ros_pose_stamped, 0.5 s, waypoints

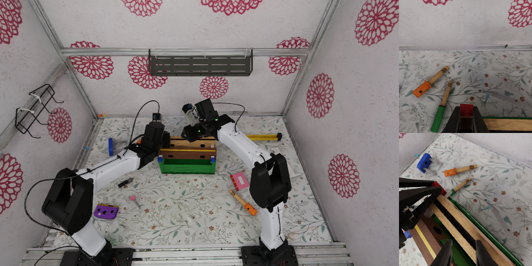R 438 4 209, 38 60 -70, 66 -71 -25, 30. L 461 117 185, 85 -4 -52, -4 -100 1, 16. Camera -117 -51 881, 64 0 -77, -1 -100 -1
right_pose: {position: {x: 0.4380, y: 0.0043, z: 0.2095}, orientation: {x: -0.875, y: -0.293, z: -0.301, w: 0.243}}
right_gripper: {position: 0.0298}
left_pose: {position: {x: 0.4609, y: 0.1169, z: 0.1853}, orientation: {x: 0.871, y: -0.017, z: 0.491, w: 0.015}}
left_gripper: {position: 0.0162}

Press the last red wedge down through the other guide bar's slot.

right_pose: {position: {x: 0.4377, y: 0.0044, z: 0.2096}, orientation: {x: -0.876, y: -0.292, z: -0.298, w: 0.244}}
right_gripper: {position: 0.0302}
left_pose: {position: {x: 0.4373, y: 0.1203, z: 0.1941}, orientation: {x: 0.871, y: -0.017, z: 0.490, w: 0.016}}
left_gripper: {position: 0.0299}
